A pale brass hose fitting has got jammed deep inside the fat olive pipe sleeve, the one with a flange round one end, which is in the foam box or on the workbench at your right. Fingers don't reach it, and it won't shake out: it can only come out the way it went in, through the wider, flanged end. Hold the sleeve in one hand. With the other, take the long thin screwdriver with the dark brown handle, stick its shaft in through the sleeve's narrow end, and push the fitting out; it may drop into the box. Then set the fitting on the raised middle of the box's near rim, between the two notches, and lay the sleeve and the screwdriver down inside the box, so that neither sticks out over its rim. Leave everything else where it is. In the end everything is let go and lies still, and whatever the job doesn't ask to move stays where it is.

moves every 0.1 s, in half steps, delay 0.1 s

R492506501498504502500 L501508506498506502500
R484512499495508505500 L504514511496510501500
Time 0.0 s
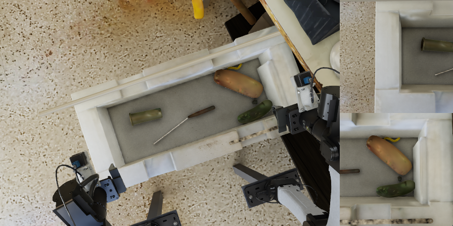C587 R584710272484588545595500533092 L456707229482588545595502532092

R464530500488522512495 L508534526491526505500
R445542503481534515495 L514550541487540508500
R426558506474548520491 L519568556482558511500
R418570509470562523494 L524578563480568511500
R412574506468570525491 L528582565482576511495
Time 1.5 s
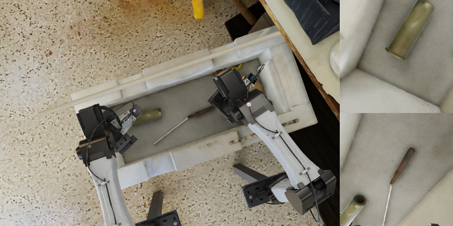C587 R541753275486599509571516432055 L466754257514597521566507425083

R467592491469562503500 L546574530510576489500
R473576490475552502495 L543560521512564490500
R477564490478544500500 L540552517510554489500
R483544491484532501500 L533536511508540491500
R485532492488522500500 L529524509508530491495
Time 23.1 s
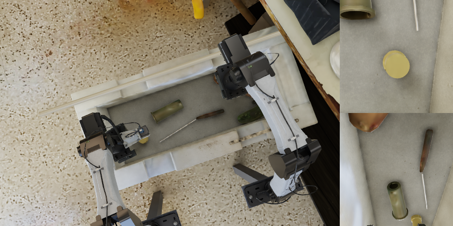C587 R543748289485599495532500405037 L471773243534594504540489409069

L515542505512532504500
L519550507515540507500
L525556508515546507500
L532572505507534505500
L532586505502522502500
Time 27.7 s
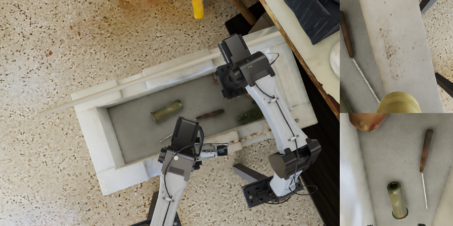C587 R543748289485599495532500405037 L527748237532595502508499400035

L532534489502482498490
L507544493500486500490
L495538493500490500490
L498524498502494498490
L499518496
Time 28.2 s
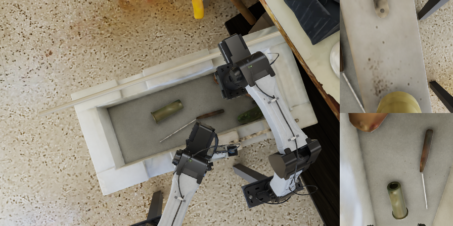C587 R543748289485599495532500405037 L533757236531595503514499401035

L498506498
hold
hold
L499500496
hold
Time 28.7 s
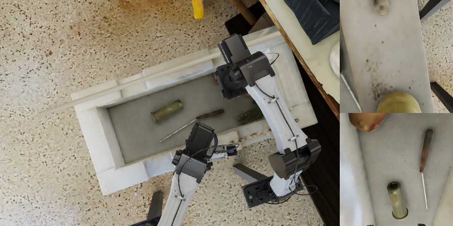C587 R543748289485599495532500405037 L533759236531595504515499401035

L499500496
L499500496
L499500496
L498500498
hold
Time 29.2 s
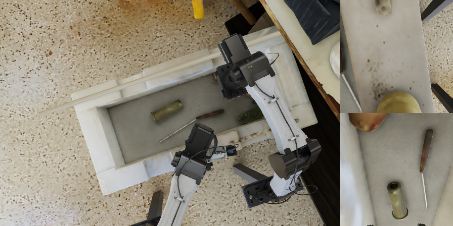C587 R543748289485599495532500405037 L533759236532595505516500401035

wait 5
L498500498500500502531
L498500498500500502531
L498498500500500500525
L501492504
L501492504
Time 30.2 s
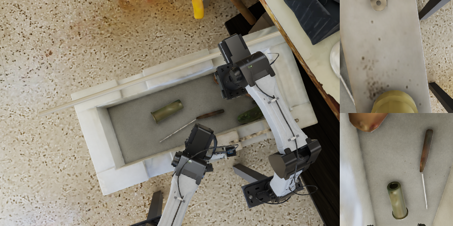C587 R543748289485599495532500405037 L533759235531595504516499401065

L501492504
L501492504
L497478504
L491464503
L483428507506500499500
L475394514511500496500
L472388520513502494500
L474398520513504494500
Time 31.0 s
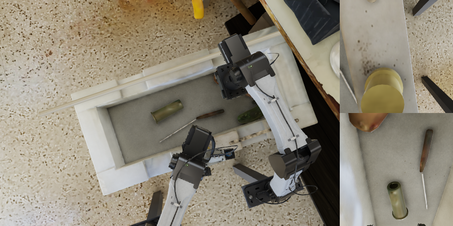C587 R543748289485599495532500405037 L529750232529596501518495402065

L485428516511504496500
L492450515509504495500
L496470512507504495500
L498480512507504495500
L500484510507504495500
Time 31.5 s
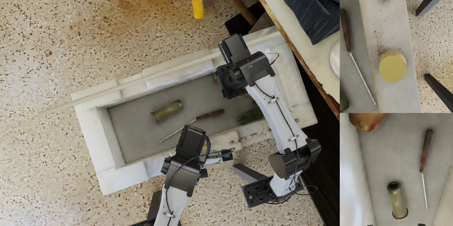C587 R543748289485599495532500405037 L526739233530595503517498402065

L503484509507504495500
L503484509505504495500
L503484509505502495500
L503488509505502497500
L501494504
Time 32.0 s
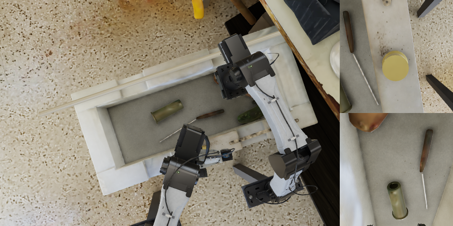C587 R543748289485599495532500405037 L526738234531595504516499401065

L502496502
hold
hold
hold
hold
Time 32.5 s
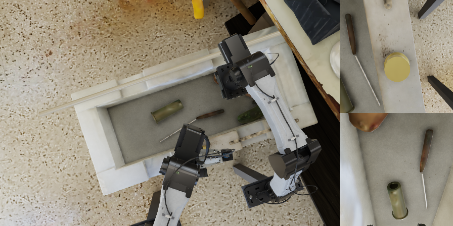C587 R543748289485599495532500405037 L526737235532595505516500401065

hold
hold
hold
hold
hold
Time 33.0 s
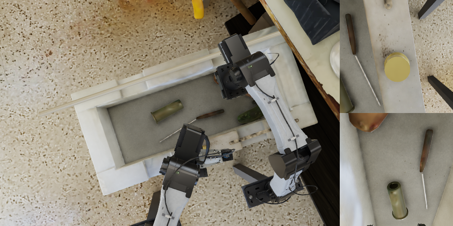C587 R543748289485599495532500405037 L526737235532595505516500401065

hold
hold
hold
hold
hold
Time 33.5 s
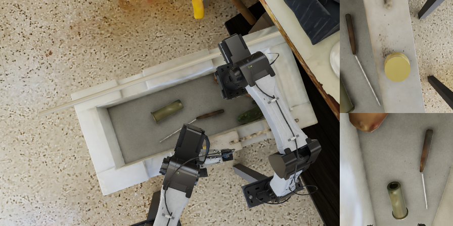C587 R543748289485599495532500405037 L526737235532595505516500401065

done
